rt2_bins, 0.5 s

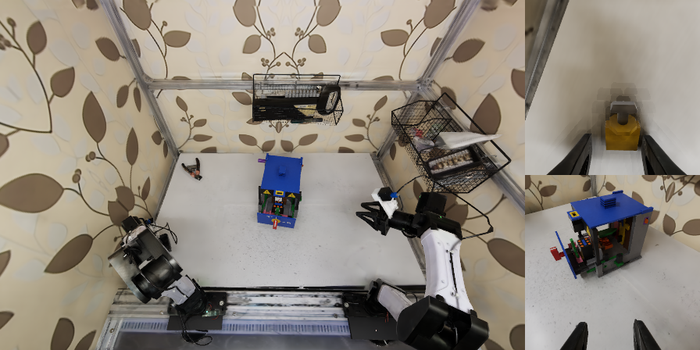R 247 -262 241, 57 70 -42, 77 -64 -1, 37. L 188 486 15, 20 9 -98, 44 -90 1, 45. Camera -127 70 889, 63 1 -78, 1 -100 -1

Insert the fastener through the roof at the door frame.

0 128 128 127 127 128 128 155 127 129 128 129 128 129 145
